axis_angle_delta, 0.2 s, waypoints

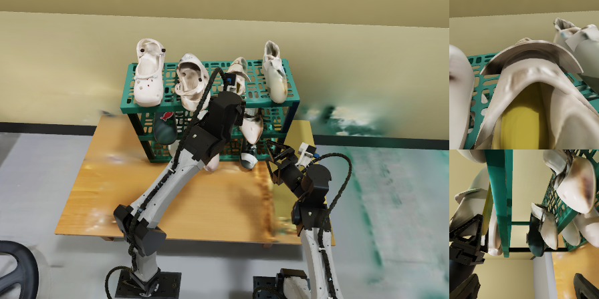R 343 -142 341, 82 57 -8, 0 -14 -99, 93. L 469 -17 433, 95 -12 -29, -13 -99 -2, 58. Camera -89 -14 998, 55 1 -83, 4 -100 2

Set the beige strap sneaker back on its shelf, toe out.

right position: 0.0 0.0 0.0; gripper: 9.3
left position: -2.6 -0.6 3.8; rotation: -0.20 -0.48 -0.86 7.6; gripper: 1.6
